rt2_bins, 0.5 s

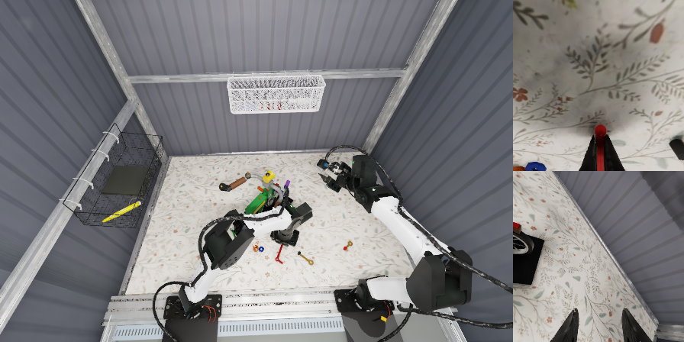R 409 -202 247, 79 40 -47, 61 -56 56, 40. L 216 -37 17, 0 0 -100, -42 -91 0, 7. Camera -118 74 898, 64 -1 -77, -3 -100 -1

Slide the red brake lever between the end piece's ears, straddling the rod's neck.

0 128 128 128 128 128 128 147 108 101 167 115 123 155 255
